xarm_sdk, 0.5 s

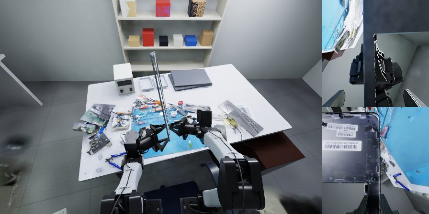R 345 -14 159, 37 84 -38, -48 -18 -86, 16. L 292 14 191, 50 -86 -8, 45 18 88, 79. Camera -42 64 806, 63 -4 -78, -4 -100 2
right.set_servo_cartesian([345.3, -14.4, 158.7, -114.0, 19.5, -32.3])
right.set_gripper_position(145)
left.set_servo_cartesian([292.3, 14.4, 190.8, 95.3, 28.2, 32.9])
left.set_gripper_position(730)

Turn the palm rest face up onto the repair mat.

right.set_servo_cartesian([344.9, -14.2, 158.3, -114.0, 19.0, -32.1])
right.set_gripper_position(0)
left.set_servo_cartesian([289.8, 5.7, 181.4, 96.2, 29.6, 34.0])
left.set_gripper_position(734)
